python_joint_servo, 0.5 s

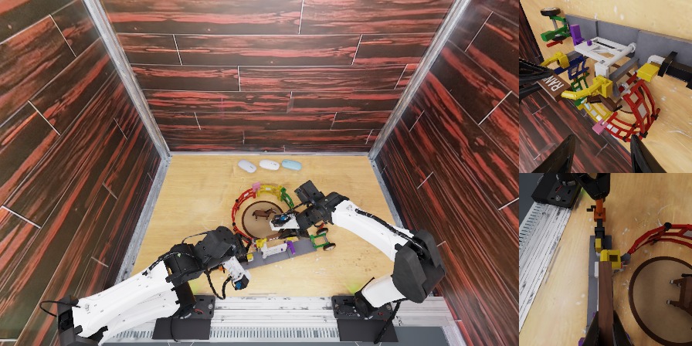R joints 36 88 64 -47 -41 -62, 199 -28 163, -18 67 -72, 97 26 0, 11. L joints -56 45 39 -39 -7 106, 156 107 181, 48 -52 -71, -16 74 -66, 49. Camera -114 51 911, 62 0 -78, 0 -100 0
right.servo_j([0.630, 1.537, 1.123, -0.822, -0.710, -1.084])
right.gripper.move(0.011)
left.servo_j([-0.981, 0.781, 0.677, -0.674, -0.114, 1.847])
left.gripper.move(0.049)

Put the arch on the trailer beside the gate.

right.servo_j([0.621, 1.561, 1.148, -0.821, -0.712, -1.097])
right.gripper.move(0.000)
left.gripper.move(0.050)
